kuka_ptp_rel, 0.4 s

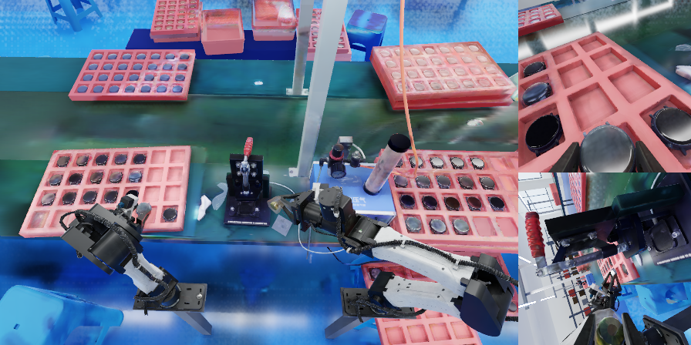R joints 52 61 37 2 -2 99, 221 -20 218, 55 75 -38, -35 -20 -91, 22. L joints 59 91 29 -5 66 74, 258 443 67, 86 -33 -38, -41 -91 -12, 48. Camera -196 35 978, 56 2 -83, 3 -100 0

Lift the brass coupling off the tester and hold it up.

R: PTP_REL {A1 0.17, A2 -0.01, A3 0.00, A4 -0.08, A5 0.26, A6 0.04}
R: GRIP(19.0)
L: PTP_REL {A1 0.00, A2 0.09, A3 0.00, A4 -0.08, A5 -0.06, A6 -0.12}
L: GRIP(44.8)
